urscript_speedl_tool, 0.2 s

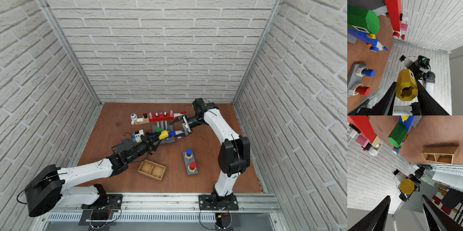R -1 637 435, -90 40 -17, 38 52 -76, 60. L -78 655 404, 74 9 66, -8 -97 22, 36. Camera 889, 0 77 64, 100 0 0

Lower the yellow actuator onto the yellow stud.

speedl(in_tool([-0.004, 0.004, 0.003, -0.02, -0.01, 0.01]), a=5) # right
rq_move(81) # right
speedl(in_tool([-0.004, 0.003, 0.002, 0.00, 0.00, 0.00]), a=5) # left
rq_move(254) # left
